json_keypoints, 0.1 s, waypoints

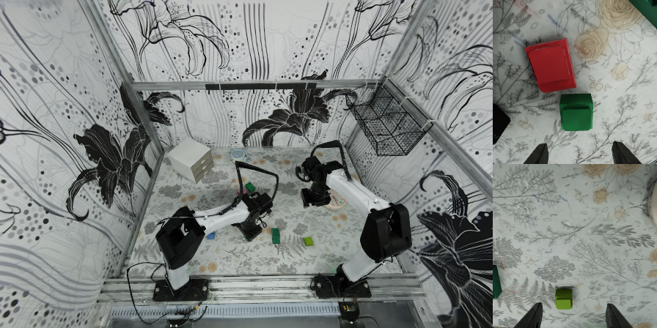R 284 -224 133, -1 -2 -100, 8 -100 2, 53. L 194 48 64, -1 -1 -100, -79 -61 1, 49. Camera -119 54 906, 64 0 -77, -2 -100 -1
{"right": {"points": [284.8, -221.6, 252.7, 281.1, -187.2, 132.1, 287.1, -260.1, 133.3]}, "left": {"points": [195.7, 49.1, 183.9, 167.0, 27.3, 64.4, 221.3, 69.3, 63.4]}}

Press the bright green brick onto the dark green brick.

{"right": {"points": [303.7, -252.4, 245.9, 296.3, -215.9, 125.9, 309.1, -289.2, 125.9]}, "left": {"points": [196.6, 46.6, 171.3, 169.0, 25.8, 51.5, 221.7, 68.6, 51.1]}}
